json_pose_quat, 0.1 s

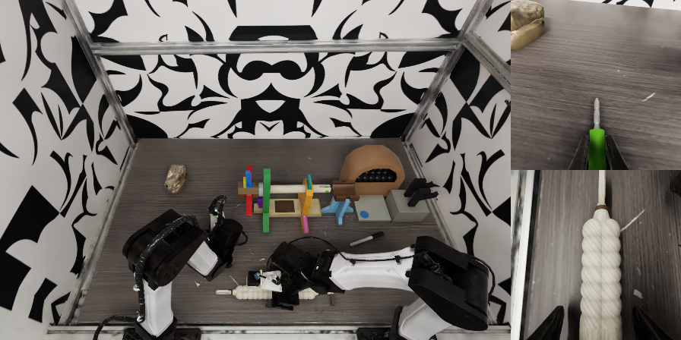R 125 22 26, 0 53 -85, 100 1 1, 63. L 356 180 13, 86 14 -49, 17 -99 1, 13. Camera -126 59 882, 63 0 -78, 0 -100 0
{"right": {"position": [0.125, 0.022, 0.026], "rotation": [0.194, -0.676, -0.683, -0.197], "gripper": 0.063}, "left": {"position": [0.356, 0.180, 0.013], "rotation": [0.037, -0.858, -0.076, -0.506], "gripper": 0.013}}

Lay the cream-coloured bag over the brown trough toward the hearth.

{"right": {"position": [0.129, 0.031, 0.021], "rotation": [0.194, -0.672, -0.683, -0.211]}, "left": {"gripper": 0.000}}
